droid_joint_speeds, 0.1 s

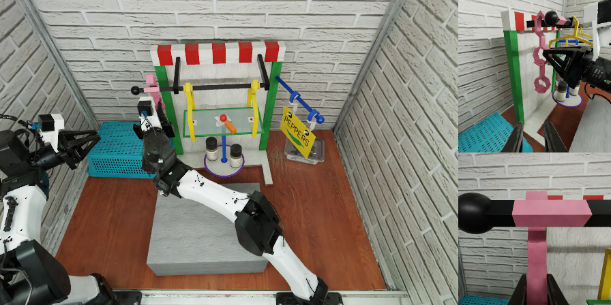R joints 57 134 126 31 50 -18, 446 153 412, 97 9 24, 9 -100 1, 20. L joints 30 77 63 8 80 6, 359 320 376, 64 -76 -2, -76 -64 0, 20. Camera -115 -57 903, 62 0 -78, 0 -100 1

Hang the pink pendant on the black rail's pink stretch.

[0.00, -0.02, -0.04, 0.02, 0.00, 0.00, 1.00, 0.00, 0.00, 0.00, 0.00, 0.00, 0.00, 0.78]
